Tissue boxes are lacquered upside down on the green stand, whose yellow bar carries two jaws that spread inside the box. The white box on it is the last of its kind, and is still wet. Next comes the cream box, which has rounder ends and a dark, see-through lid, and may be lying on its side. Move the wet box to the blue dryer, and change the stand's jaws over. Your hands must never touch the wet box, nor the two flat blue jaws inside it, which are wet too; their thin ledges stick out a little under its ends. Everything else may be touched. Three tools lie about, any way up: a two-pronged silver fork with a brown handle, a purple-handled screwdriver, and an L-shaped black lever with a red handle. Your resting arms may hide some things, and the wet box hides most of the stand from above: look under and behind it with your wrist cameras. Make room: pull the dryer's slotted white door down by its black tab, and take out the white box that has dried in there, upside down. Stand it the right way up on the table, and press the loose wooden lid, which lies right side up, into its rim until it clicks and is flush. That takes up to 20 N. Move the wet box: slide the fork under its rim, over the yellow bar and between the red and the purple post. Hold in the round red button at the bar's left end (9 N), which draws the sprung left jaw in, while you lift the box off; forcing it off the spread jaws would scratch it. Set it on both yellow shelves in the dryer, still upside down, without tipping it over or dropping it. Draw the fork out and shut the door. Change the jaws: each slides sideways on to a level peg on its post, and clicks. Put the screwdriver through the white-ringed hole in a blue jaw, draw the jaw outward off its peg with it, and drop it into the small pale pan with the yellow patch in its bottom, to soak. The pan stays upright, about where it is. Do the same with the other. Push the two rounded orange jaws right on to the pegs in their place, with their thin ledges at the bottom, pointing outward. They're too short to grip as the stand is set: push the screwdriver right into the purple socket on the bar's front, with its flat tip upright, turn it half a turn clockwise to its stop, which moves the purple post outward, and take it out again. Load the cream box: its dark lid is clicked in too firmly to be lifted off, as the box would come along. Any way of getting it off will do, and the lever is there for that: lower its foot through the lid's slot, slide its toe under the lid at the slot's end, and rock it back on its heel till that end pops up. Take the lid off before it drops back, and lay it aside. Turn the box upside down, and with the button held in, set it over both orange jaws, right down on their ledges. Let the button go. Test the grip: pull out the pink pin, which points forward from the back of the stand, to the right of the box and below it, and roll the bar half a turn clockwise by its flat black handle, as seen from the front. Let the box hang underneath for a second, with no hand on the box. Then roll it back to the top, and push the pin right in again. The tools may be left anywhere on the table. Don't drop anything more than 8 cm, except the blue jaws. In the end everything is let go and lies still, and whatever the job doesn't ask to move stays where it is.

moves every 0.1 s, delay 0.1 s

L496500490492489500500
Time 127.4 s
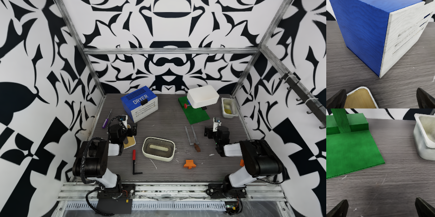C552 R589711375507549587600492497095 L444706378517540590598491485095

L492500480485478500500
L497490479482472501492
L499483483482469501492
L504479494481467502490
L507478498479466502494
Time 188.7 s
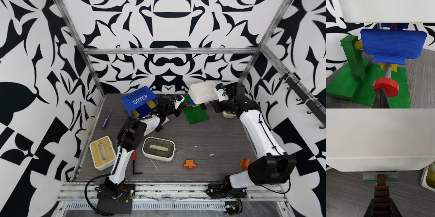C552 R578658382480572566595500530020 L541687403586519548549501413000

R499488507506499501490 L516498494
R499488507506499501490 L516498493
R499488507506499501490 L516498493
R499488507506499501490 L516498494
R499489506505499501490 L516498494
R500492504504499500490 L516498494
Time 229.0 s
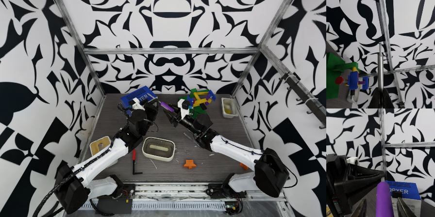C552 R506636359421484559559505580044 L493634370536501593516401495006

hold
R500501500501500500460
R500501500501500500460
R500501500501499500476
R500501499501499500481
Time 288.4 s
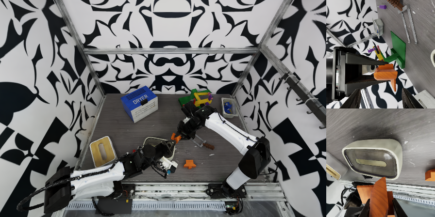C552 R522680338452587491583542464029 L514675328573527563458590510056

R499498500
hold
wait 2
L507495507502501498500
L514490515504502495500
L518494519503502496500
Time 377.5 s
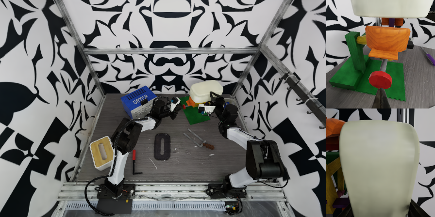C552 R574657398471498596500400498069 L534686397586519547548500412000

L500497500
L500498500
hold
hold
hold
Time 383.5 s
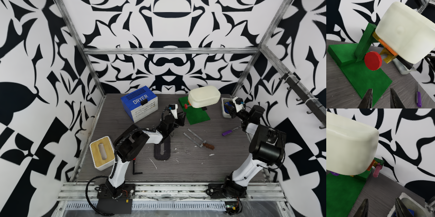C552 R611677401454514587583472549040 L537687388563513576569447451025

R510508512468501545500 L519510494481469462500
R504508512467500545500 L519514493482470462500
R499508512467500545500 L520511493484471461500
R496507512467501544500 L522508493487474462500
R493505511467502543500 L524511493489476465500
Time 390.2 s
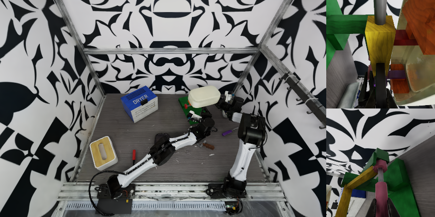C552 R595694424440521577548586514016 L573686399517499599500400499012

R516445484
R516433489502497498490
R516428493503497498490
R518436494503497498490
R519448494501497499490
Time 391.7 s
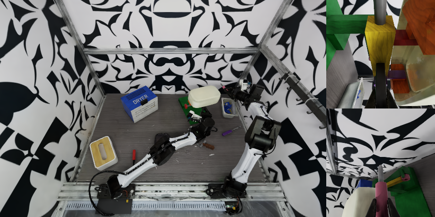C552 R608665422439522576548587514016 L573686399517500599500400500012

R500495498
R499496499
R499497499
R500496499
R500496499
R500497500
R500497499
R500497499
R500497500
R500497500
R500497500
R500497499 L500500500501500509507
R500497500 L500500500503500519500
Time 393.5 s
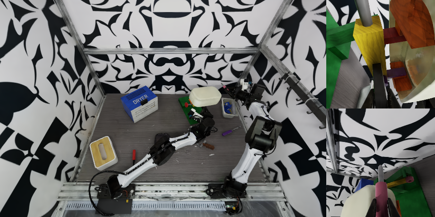C552 R608664421438521575548586515016 L573687399517501599533406495022

L501497500509500559489
L500499500509499560495
L500499500509499562500
L501499500509499563500
L501499500509500563500
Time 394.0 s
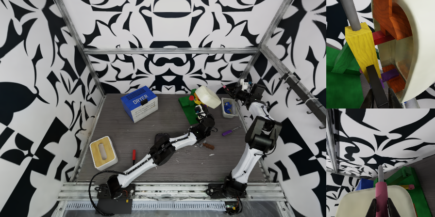C552 R608664421438521575548586515016 L573687398515501599581443488020

L501498501509500562508
L501498501510500562500
L501497502510501561500
L502496502510501560500
L502496502509501559505
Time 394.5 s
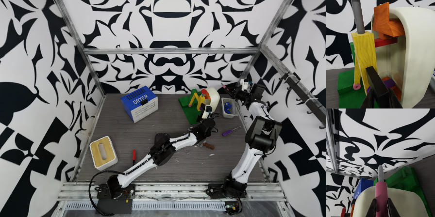C552 R608664421438521575548586515016 L572688398513501599599507487020

L502495503509502559500
L503495503509502559490
L504494503509503560504
L505494503509504560490
L505495504509504560493
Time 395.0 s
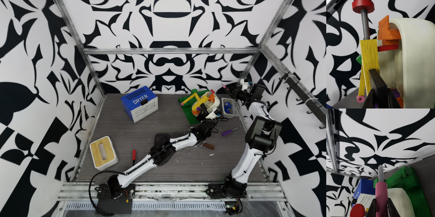C552 R608664421438521575548586515016 L572688397510501599575566492017

L506495504509505559504
L506496505508505558500
L507496505507505554500
L507497505507506551500
L507498504506506546500
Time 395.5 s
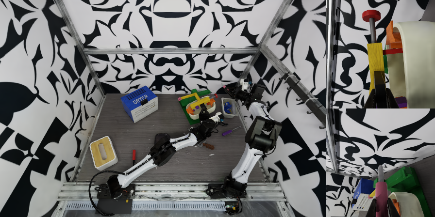C552 R608664421438521575548586516016 L571687397509499600523597499014

L508498504505506542500
L508499504504506536500
L508499504504506532500
L508500504503506525500
L508500504502506519500
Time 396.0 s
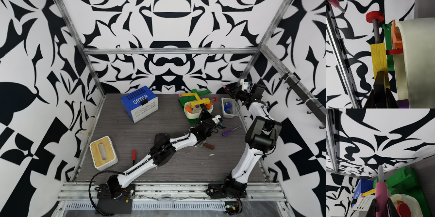C552 R608664421438521576548586515016 L571687397509498600488599503015

L508500504501506515500
L508500504501506513500
L508500504501506512500
L508499504501506511500
L508499504501506509500
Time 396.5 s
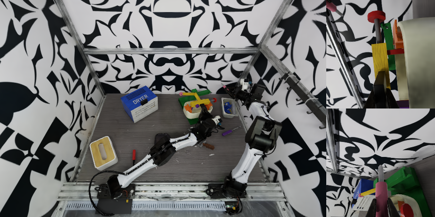C552 R608664421438521576548586515016 L571687397509498600481598503015

L508499504501506508500
L508499504501506508500
L508500504501506508500
L508500504501506507500
L508500504501506507500
L508499504501506508500
L508500504501506508500
L508500504501506508500
L508500504501506508500
L508500504501506508500
L508500504501506508500
L508500504501506508500
L508500504500507498500
L508500504498507488500
L508500504497507475500
L507501504495507463500
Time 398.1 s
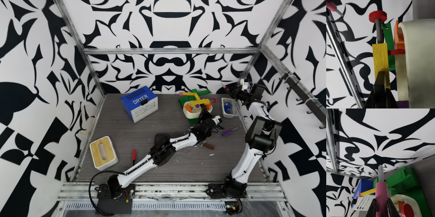C552 R609664421438521576548586515016 L571687397510498600485599503014

L507500504494507455500
L506500504494506449500
L506500504493506444514
L506500504493506441500
L504498503493505440496
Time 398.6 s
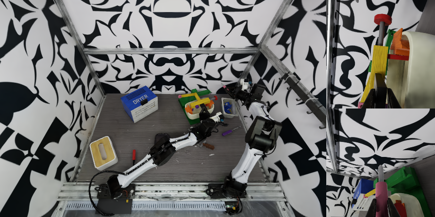C552 R609664421438521576548586515016 L572687397512501599533594495022

L501496503493502440489
L501500503492502441495
L501500503492502439500
L501500503492502438500
L501501503492502437500
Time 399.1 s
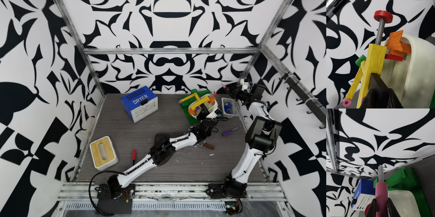C552 R609664421438521576548586515016 L573686397514501599582556488021

L501501503492502436507
L501501504492503436500
L501501504492503436500
L502501504492503436500
L502501505492503435490
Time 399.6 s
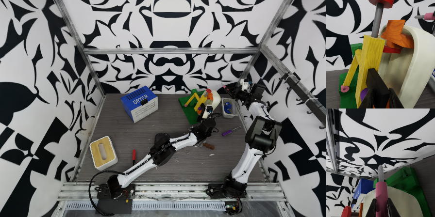C552 R609664421438521576548586515016 L573686397513501599599495487023

L502501505492503435490
L502501506492504435490
L502500506492504435492
L502500507492504435490
L501500508493504435491
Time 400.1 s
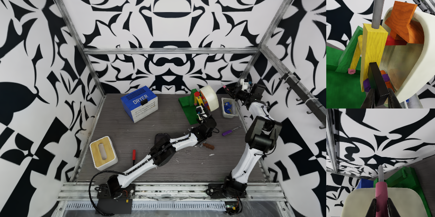C552 R609664421438521576548586515016 L573686396513502599576435491019

L501500508493504436490
L500500509493504438491
L500500509494504442491
L500500510494504446492
L500500510495504452493
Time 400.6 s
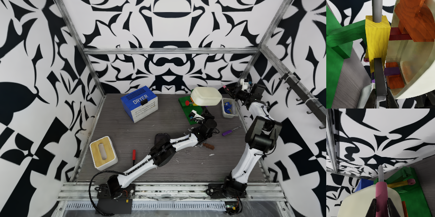C552 R609664421438521576548586515016 L573686396514501599522402498013

L499500510496504457494
R490511494 L499500510496504464489
R481522487 L499500510497504467489
R478534485 L499500510498503468489
R477531487 L499500510499503470490
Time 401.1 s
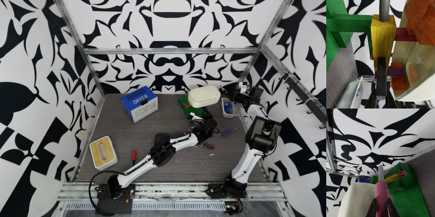C552 R607671419438523575547587512016 L573686396514502599496400503013

R482523493506500497490 L499500510499503472490
R486521495508501497490 L499500510499503473490
R489523497508501497490 L499500510500503473490
R489528498506500498490 L499500510500503473490
R488527505504500499490 L499500510500503474490
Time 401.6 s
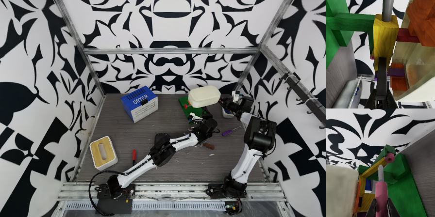C552 R601686415439523576548587513016 L573686396514503599493400504013

R488529511 L499500510500503474490
R488523517 L499500510500503474490
R489515520 L499500510500503474490
R493505516 L499500510500503474490
R496499511 L499500510500503474490
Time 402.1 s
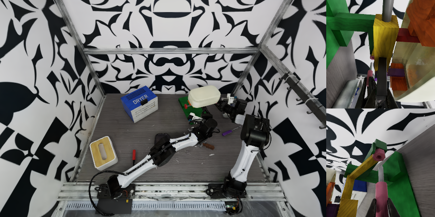C552 R597694418438522576548587513016 L573686396514503599493400504013

R498500505 L499500510500503474490
R498502503 L499500510500503474490
R498502503 L499500510500503474490
R498502502 L499500510500503474490
R498502502 L499500510500503474490
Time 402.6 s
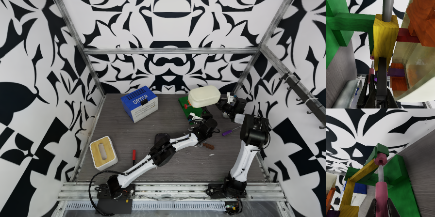C552 R597693421439521576548586514016 L573686396514503599493400504013

R498503501 L499500510500503474490
R499503501 L499500510500503474490
L499500510500503474490
L499500510500503474490
L499500510500503474490
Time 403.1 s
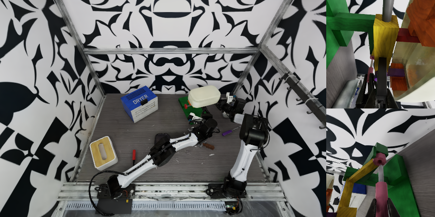C552 R596694421439521576548586515016 L573686396514503599493400504013

L499500510500503474490
R499499501 L499500510500503474490
R498499503 L499500510500503474490
R498499505500499499490 L499500510500503474490
R497501506 L499500510500503474490
R498503503 L499500510500503474490
R498505500 L499500510500503474490
R498506500 L499500510500503474490
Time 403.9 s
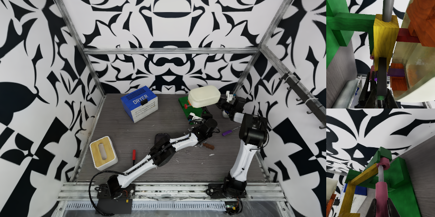C552 R596693423439520576549586516016 L573686396514503599493400504013

R498506500 L499500510500503474490
R498506500 L499500510500503474490
R498506499 L499500510500503474490
R498506499 L499500510500503474490
R498505499 L499500510500503474490
R498504499 L499500510500503474490
L499500510500503474490
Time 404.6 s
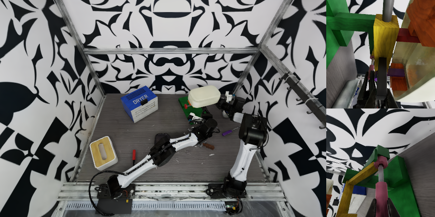C552 R595694423438522576549586515016 L573686396514503599493400504013

R502499499 L499500510500503474490
R502498499 L499500510500503474490
R501499499 L499500510500503474490
R502499499 L499500510500503474490
R501499499 L499500510500503474490
R501499499 L499500510500503474490
L499500510500503474490
L499500510500503474490
R500500501 L499500510500503474490
R499501503 L499500510500503474490
R498500506 L499500510500503474490
R498499509 L499500510500503474490
R498500508 L499500510500503474490
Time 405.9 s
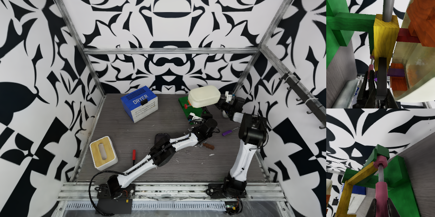C552 R595694424438522576549586515016 L573686396514503599493400504013

R498501506 L499500510500503474490
R498502504 L499500510500503474490
R498501504 L499500510500503474490
R498502503 L499500510500503474490
R498501503 L499500510500503474490
R499501503 L499500510500503474490
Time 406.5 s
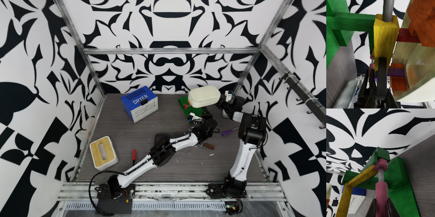C552 R595694425438522576549586515016 L573686396514503599493400504013

R499501502 L499500510500503474490
L499500510500503474490
L499500510500503474490
L499500510500503474490
L499500510500503474490
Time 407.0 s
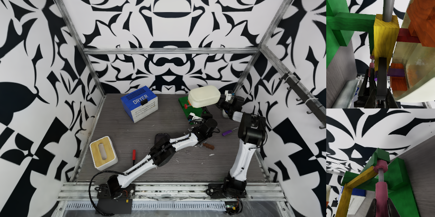C552 R595694425438522576549586515016 L573686396514503599493400504013

L499500510500503474490
R498499505501500500490 L499500510500503474490
R496497510 L499500510500503474490
R494495514502501499490 L499500510500503474490
R494493515503501499490 L499500510500503474490
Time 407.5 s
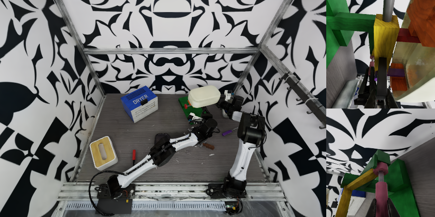C552 R594694427439521576549586516016 L573686396514503599493400504013

R494492515503501499490 L499500510500503474490
R494490515503501499490 L499500510500503474490
R495490510 L499500510500503474490
R497490506 L499500510500503475490
R496490505503500499490 L499500510500503475490
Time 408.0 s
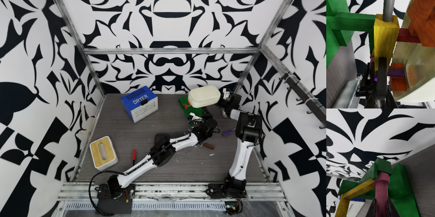C552 R593694431439521577550585516016 L573686396514503599493400505013

R496490505503500499490 L499500510500503475490
R496490505503500499490 L499500510500503475490
R496491505503500499490 L499500510500503475490
R496490505504500499490 L499500510500503475490
R496490505504500499490 L499500510500503475490
R496490505504500498490 L499500510500503475490
R497490505504500498490 L499500510500503475490
R496490505504500498490 L499500510500503475490
R496490505504500498490 L499500510500503475490
R496490505504500498490 L499500510500503475490
R498495503502499499490 L499500510501503480490
R499499502499498500490 L499500510502503486490
R499499502500498500518 L499500510503503491490
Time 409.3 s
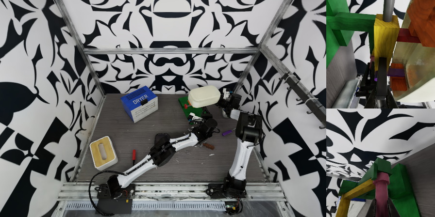C552 R593694431439521576549586515016 L573686396514503599493400505013

R499499502500499500518 L499500510503503495490
R507497491501499499516 L499500510504503498490
R518494479 L499500510504503501490
R526490470 L499500510504502500522
R531479465 L499500510503502499522
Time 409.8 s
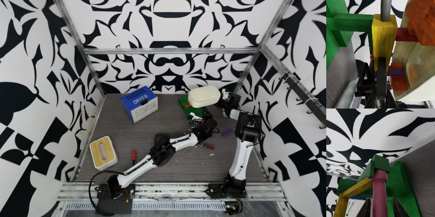C552 R593696430438523575548587513033 L573686396515503599496400504014

R530467469504500498500 L497500498503502497518
R525467472504499498500 L495500482503501497500
R512475479503498499500 L495496469503500497500
R504484484502497499500 L495490464503499497500
R501490487 L499491464503499497500
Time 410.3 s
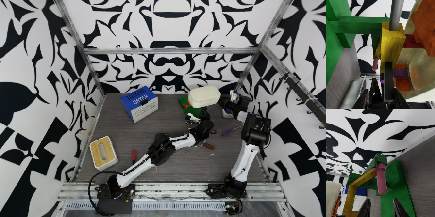C552 R602691423439522576548586514033 L570689394518503598497400504034

R501490488 L501490466503499496500
R502490489 L500481478504498494500
R502489489 L497464491506497490500
R503488492 L497453499507497488500
R503489495 L495453501507497488500
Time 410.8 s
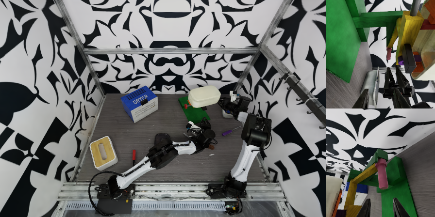C552 R601691421438522575548587514033 L571698383520509598505400508034

R502494498 L496457501507497488500
L496460501507497489500
R499504499 L497466501506497490500
R500504500 L498474501504498493500
R500503500 L499485501503499496500
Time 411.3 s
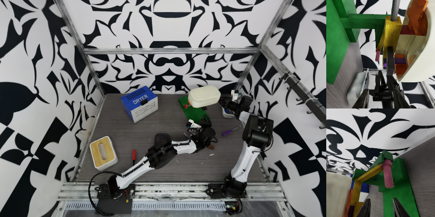C552 R602688420438521575549586516033 L570689383518502598496400503034

L501493500
L502498500
hold
L502501500
L502503500
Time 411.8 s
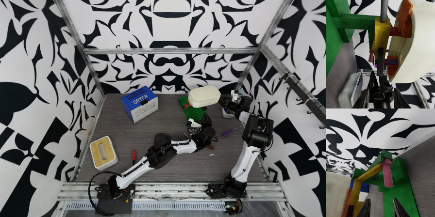C552 R602688420438521575549586516033 L570686384517499599493400501034

L501504500
L501505500
L501505500
L501505500
L501505500
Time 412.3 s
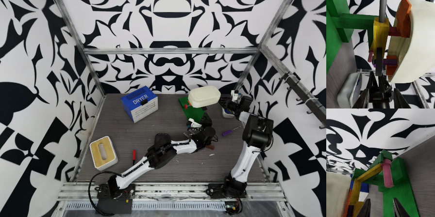C552 R602688420438521575549586516033 L570685384517499599493400500034

L501505500
L500505500
L500505500
L500505500
L500504500
